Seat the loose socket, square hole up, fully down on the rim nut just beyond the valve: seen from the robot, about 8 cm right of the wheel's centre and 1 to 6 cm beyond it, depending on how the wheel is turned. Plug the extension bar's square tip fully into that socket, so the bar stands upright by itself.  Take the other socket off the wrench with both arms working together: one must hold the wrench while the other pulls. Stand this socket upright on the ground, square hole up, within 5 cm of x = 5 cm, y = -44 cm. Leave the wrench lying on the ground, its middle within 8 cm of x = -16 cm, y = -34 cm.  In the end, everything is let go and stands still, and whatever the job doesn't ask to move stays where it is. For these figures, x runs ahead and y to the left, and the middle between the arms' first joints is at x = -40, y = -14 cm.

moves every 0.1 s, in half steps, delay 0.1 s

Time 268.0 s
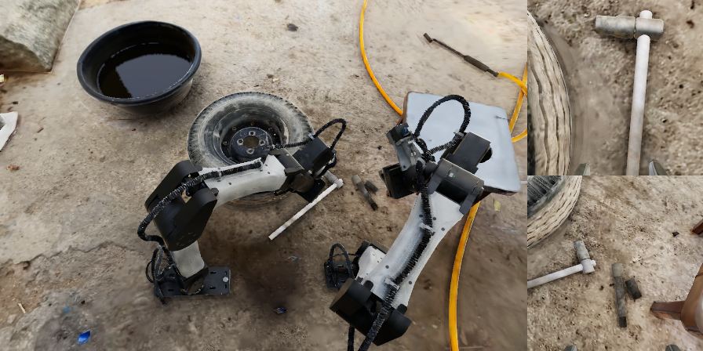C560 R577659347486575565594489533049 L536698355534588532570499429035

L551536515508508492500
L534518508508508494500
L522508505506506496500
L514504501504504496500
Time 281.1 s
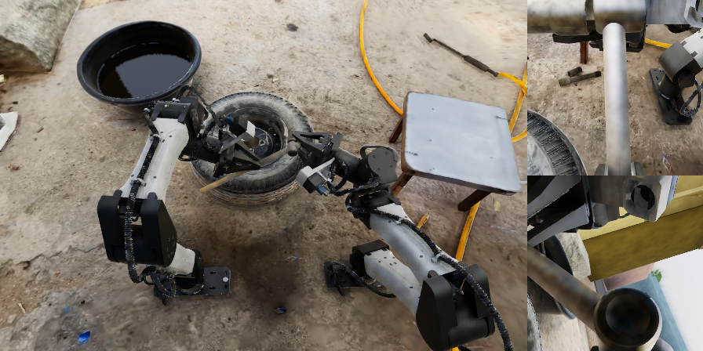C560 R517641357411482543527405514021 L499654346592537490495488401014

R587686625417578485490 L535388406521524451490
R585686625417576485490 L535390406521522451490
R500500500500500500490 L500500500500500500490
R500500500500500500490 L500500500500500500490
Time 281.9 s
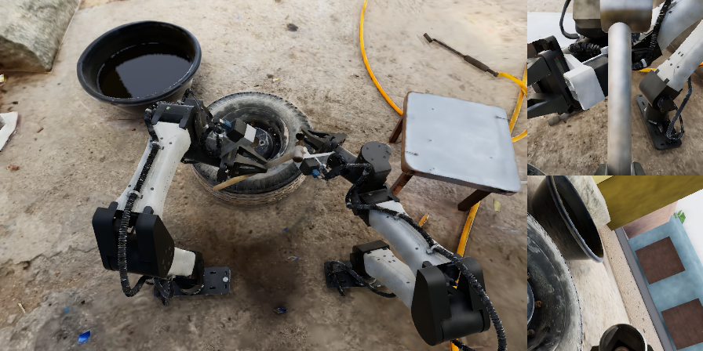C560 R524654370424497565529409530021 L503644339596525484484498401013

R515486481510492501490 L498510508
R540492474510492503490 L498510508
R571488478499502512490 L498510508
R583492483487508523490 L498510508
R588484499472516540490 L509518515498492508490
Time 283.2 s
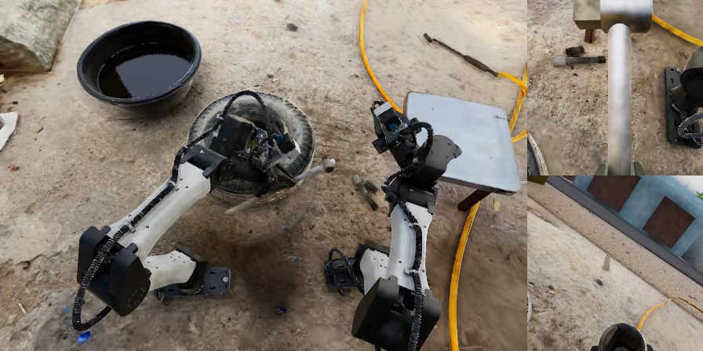C560 R569635378466492594582449526021 L521666342583555505521477405013

R612502543448542569490 L588554649504386532490
R596506534454538559490 L592532650512388529490
R581506525461532552490 L596512650521390523490
R559506515470526540490 L592512642521392523490
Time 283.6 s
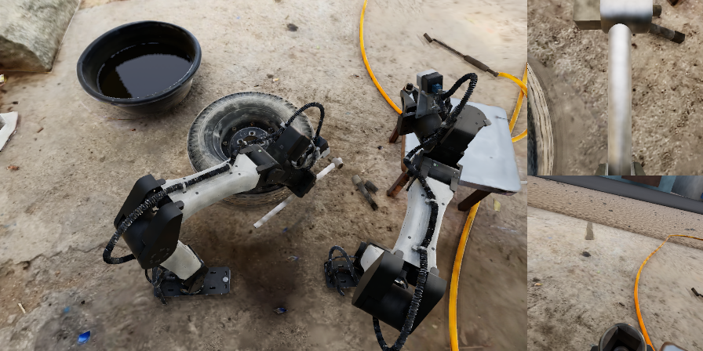C560 R586632386487507599597481515021 L536685353555580526563481425013

R545510511476520533490 L581524627514394527490
R528514506483512523490 L560544604512404527490
R516512503489508515490 L539562586512416527490
R510508501495504510490 L505570558515438521490
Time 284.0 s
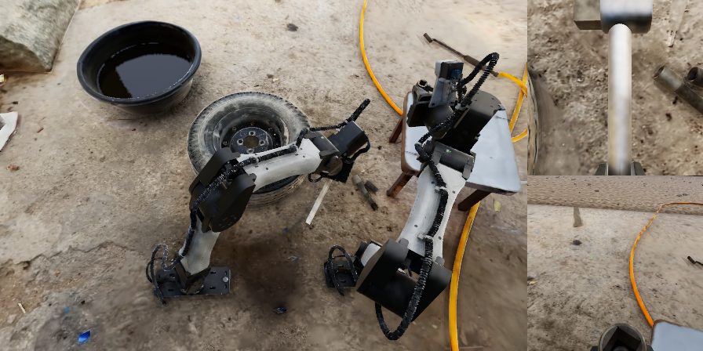C560 R593632387494517598600495507021 L554695368528588539590491457013

R506502502498504508490 L489568543519456515490
R506498502 L482548533523472509490
R504498502 L490536533528480506490
R504496502 L500534534528486502490
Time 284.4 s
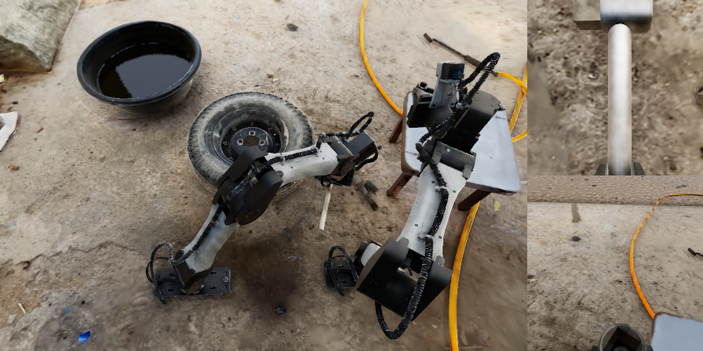C560 R593634387495519598600498505021 L553708370512592538596498473013

R502496502 L508534537530488500490
R502496502 L510532537530488498490
L510532537530490498490
L510528537530490498490
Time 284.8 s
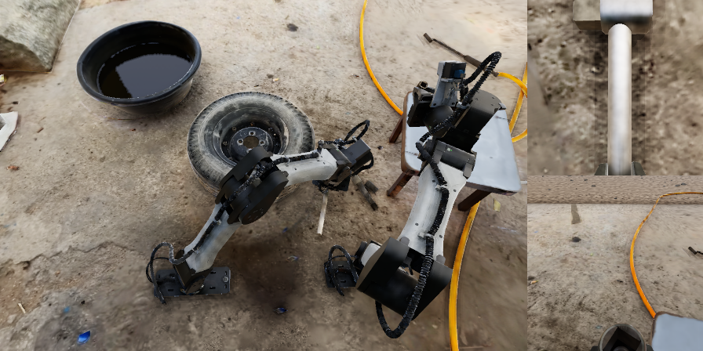C560 R593633387495519598600499505021 L552715369511592538597499474013

L508532537528490500490
L504528532526490502490
L500526528524492503490
L495522522522492505490
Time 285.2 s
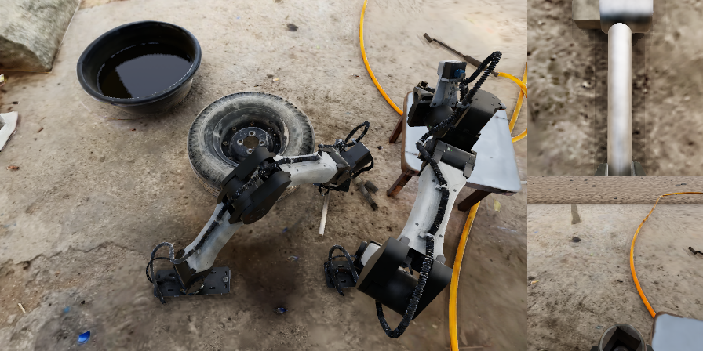C560 R594633388495519598600499505021 L554717371513590542597497475013

L493520522520492505490
L493520520520492505490
L493520520520492505490
L491516518518492507490
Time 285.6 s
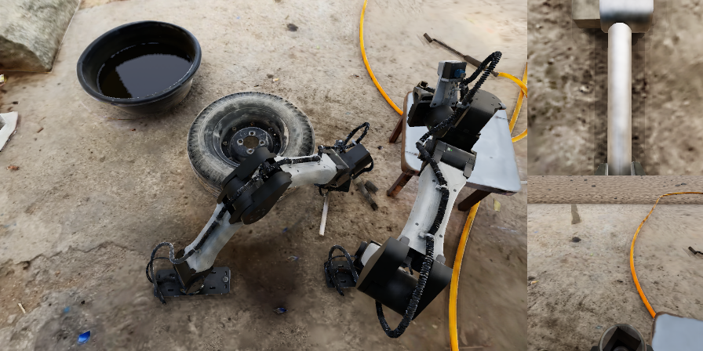C560 R594633388496519598600499505021 L554718372513589544597498475013

L491512518514492507490
L489508515508494504490
L487506511506494504490
L487506511506494504490
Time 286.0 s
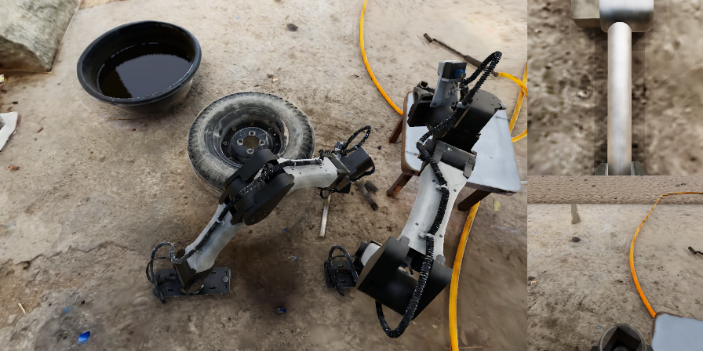C560 R594633388496519598600499505021 L555719373512587548597499476013

L489506509506496504524
L489506511506494504524
L489506511506496504518
L492500508504496504500
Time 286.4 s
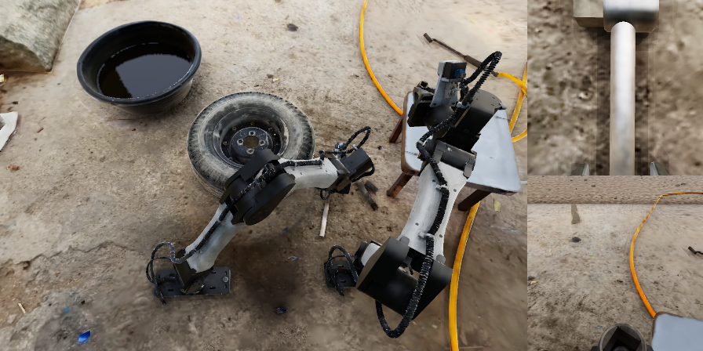C560 R594633388496519598600499505021 L555720373512587549597500477036

L492500504
L494500500
L496500500
hold
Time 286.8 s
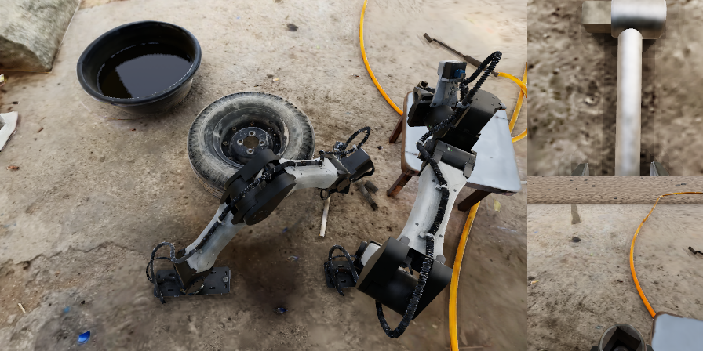C560 R594633388496519598600499505021 L554720374510586550598501478036

R496506504 L496488496
R492516506 L496478494
R477552519496498500490 L492440492498504500500
R460590532492498502490 L491402489498504496500
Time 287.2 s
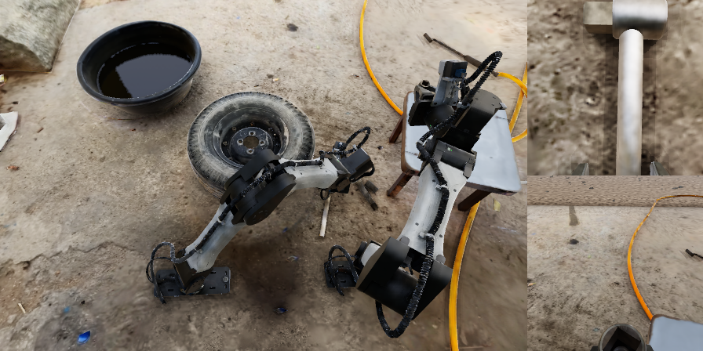C560 R594633388497517598600498504021 L554720374510586551598501478036

R441638545486498503490 L476356501491518483500
R439658551484500503490 L471310512488530467500
R443660553486504503490 L462298528485542453500
R447650555490508501490 L452318531481550449500
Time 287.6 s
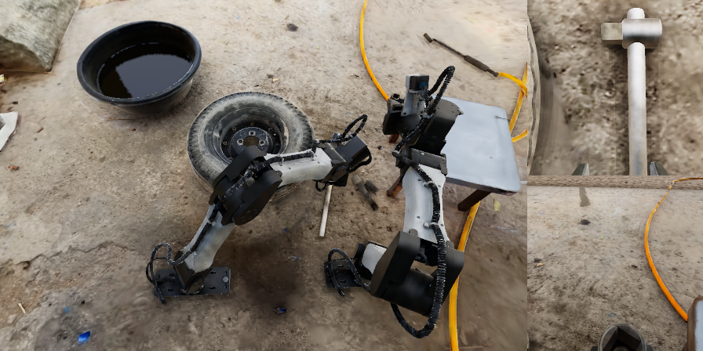C560 R583653395492526596600499509021 L550706375517587546596495474036

R453640553494508500490 L449372517473564448500
R459630552498508500490 L454410503469574446500
R487628547502508500490 L458420496469582440500
R511626547504508500490 L462408492472584432500
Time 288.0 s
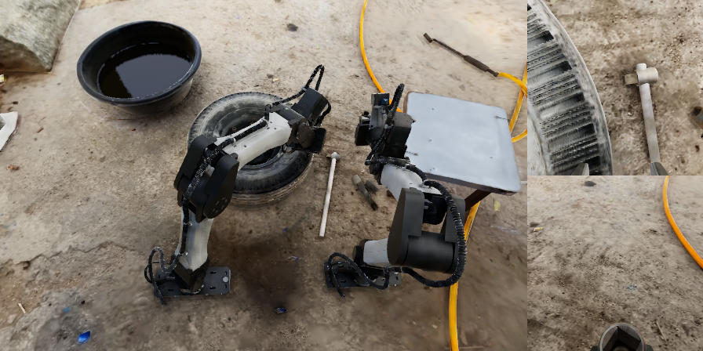C560 R574679404492535593600500509021 L537690387543585531587470460036

R524614539506506500490 L477392489476582429500
R524600533508502500490 L486392491480578429500
R521574519510502501490 L491416477480570437500
R513560511510500501490 L490430465479562445500
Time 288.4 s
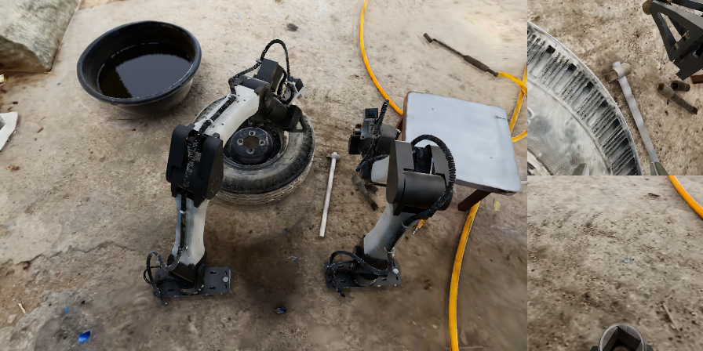C560 R578702411495539592600500505021 L528680394569572506561445443036

R502538504510496499490 L492434459481550453500
R496530500510496501490 L496432462484540457500
R492526496508494500490 L500438460488528465500
R490528491504494500490 L502444462492518473500
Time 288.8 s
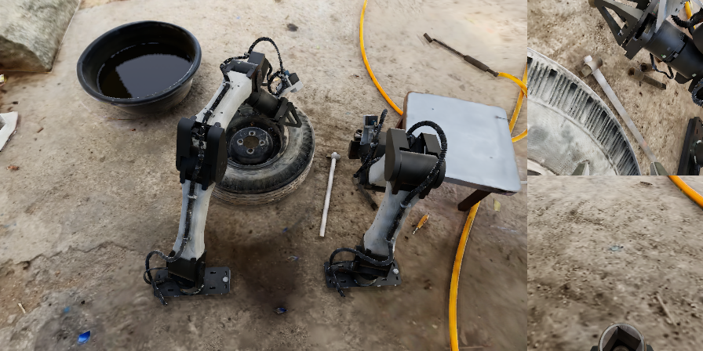C560 R581710413497536593600499503021 L525677395578561487541434437036

R489532489502494500490 L504450466493512478500
R489536487500494502490 L507452476495508478500
R487530487498494502490 L507452480497506478500
R487520487498494502490 L507452482497506480500
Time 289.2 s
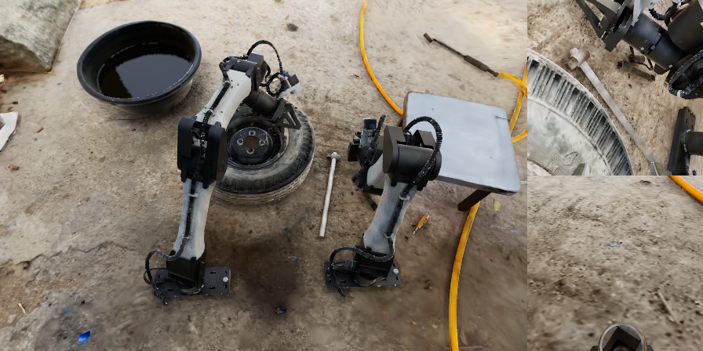C560 R581714413497535594600499503021 L525676393579559481536431437036

R487510487500494502490 L507456486499504482500
R487510487498494502490 L505460490499504484500
R487514485496494502490 L504470494501502488500
R487518485496494502490 L502476496500500492500
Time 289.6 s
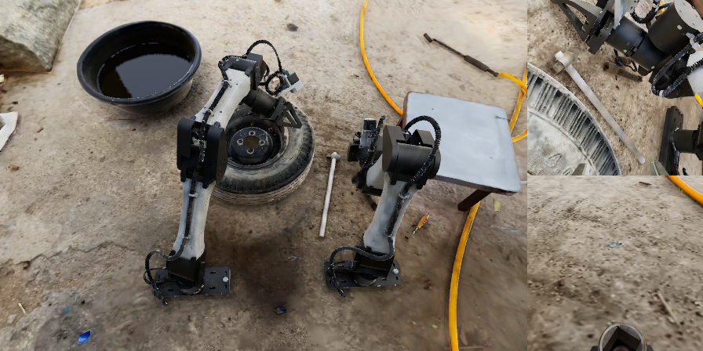C560 R581713413497533594600499503021 L525673391582554479531428437036

R487518485496494502490 L502488496
R489516485496496502490 L502492498
R493512490 L500494498
R496504496 L500494498
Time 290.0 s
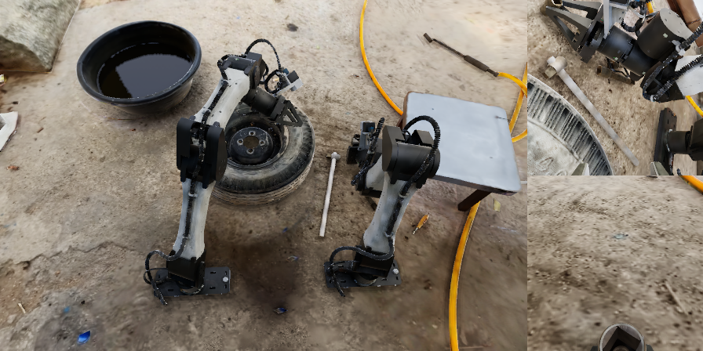C560 R580715412495535594600500505021 L526672391583551479528427438036

L500496498
L500496498
hold
hold
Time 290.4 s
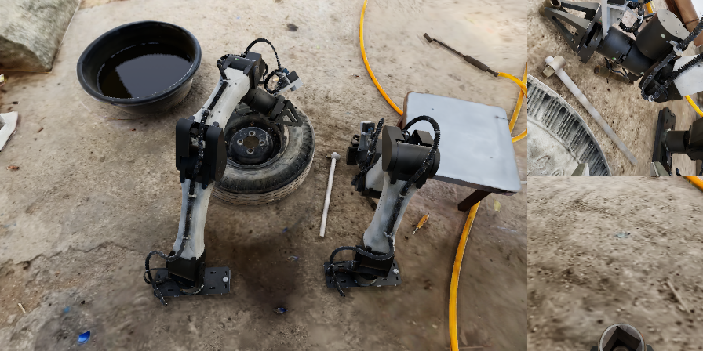C560 R579715411495535594600500506021 L526671390583551479529427438036

L502502504
L502504504
L500504502
L500504502
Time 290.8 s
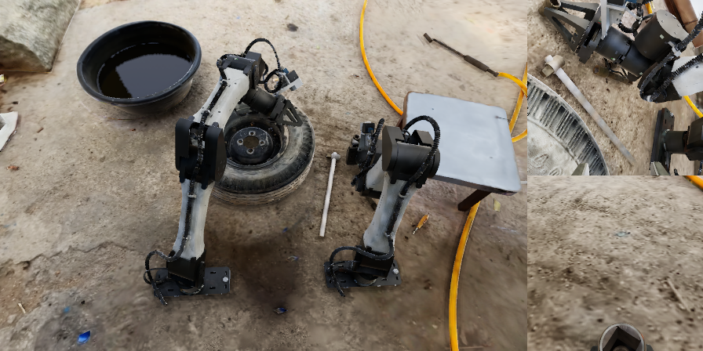C560 R579716411495535594600500506021 L526670390583551479529427438036

hold
hold
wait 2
R500500500498500500514
R500500500498500500514
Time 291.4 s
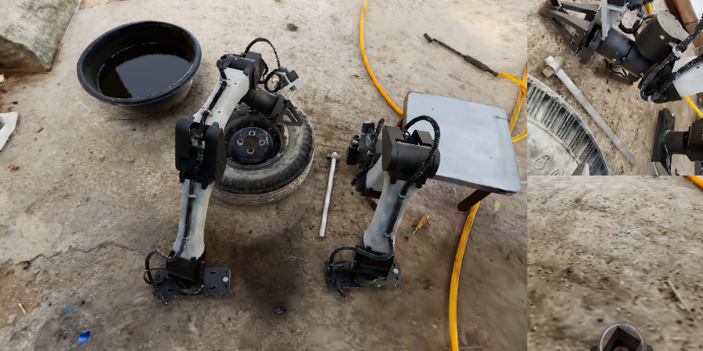C560 R579716411495535594600500506022 L526671390583551479529427438036

R500500500500500500512
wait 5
R500484500
R500466498
R495438488496498498500
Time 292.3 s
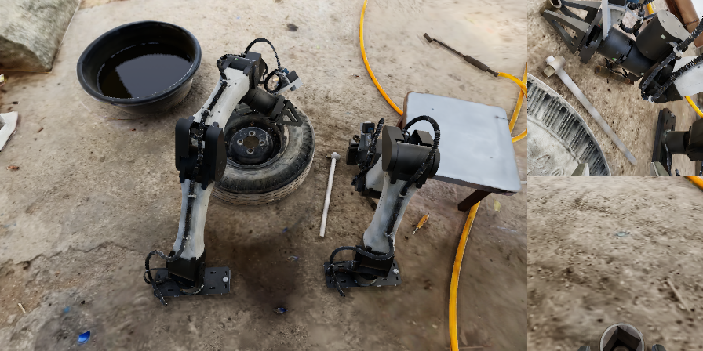C560 R579715411495535594600500506034 L526671390583551479529427438036

R487412475494498498500
R480418469477490491500
R474446462455484483500
R464478456431476476500
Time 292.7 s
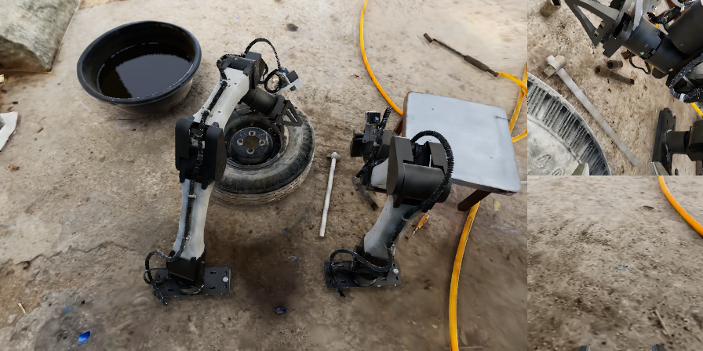C560 R579699409494534594600497507034 L525671390583551479529427438036

R457488451416470471500
R455498439408468469500
R458504425402468466500
R469514412406470467500
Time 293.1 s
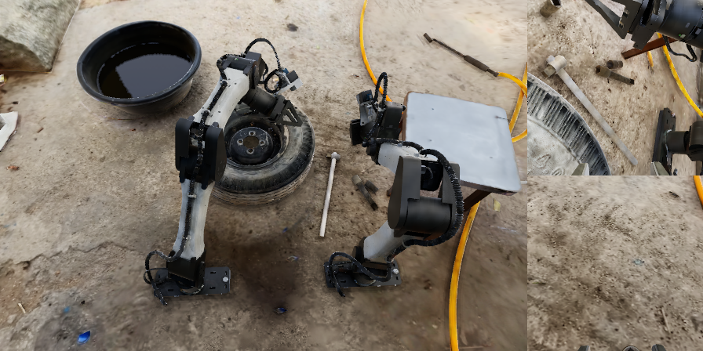C560 R573689409488559580597488523034 L525671390583551479529427438036

R482518403412474465500
R505554384410474465500
R520580369406474463500
R532586358404470462500
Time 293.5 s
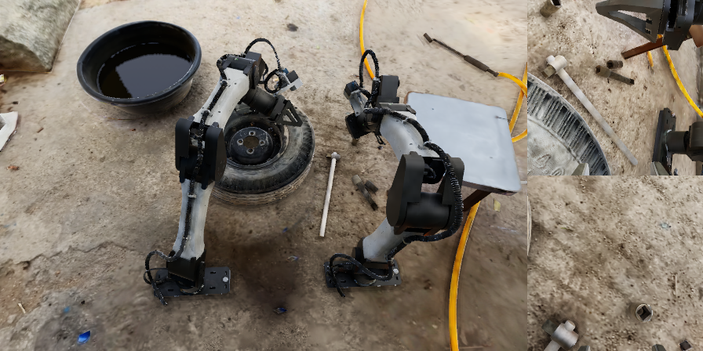C560 R569687402490583554590484541034 L525671390583551479529427438036

R536574356406468461500
R538562358410466461500
R540554360410464461500
R538546366416464463500
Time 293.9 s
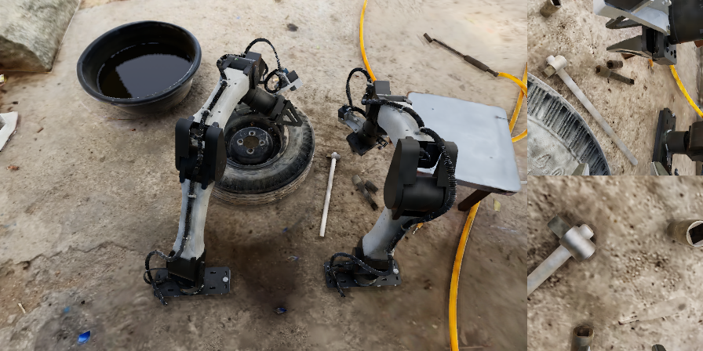C560 R574700387500599517580490559034 L525671390583551479529427438036

R537536374420466463500
R548526391436472470500
R560522405447480477500
R561516419461486484500
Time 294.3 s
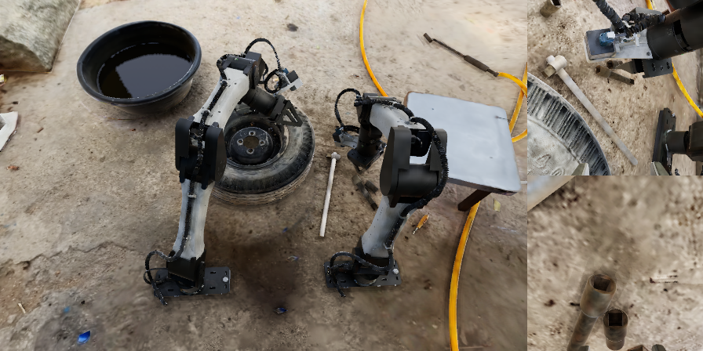C560 R579707375514599490570497571034 L525671390583551479529427438036

R556516425467492490500
R538508440472494492500
R521502453478494495500
R510498463480494495500
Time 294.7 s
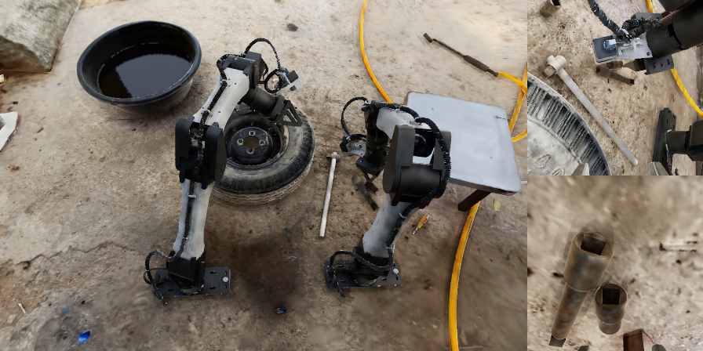C560 R586710370518597483568500573034 L525671390583551479529427438036

R506498462480496497500
R506496462480496497500
R506498462480498497500
R504498464482498497500
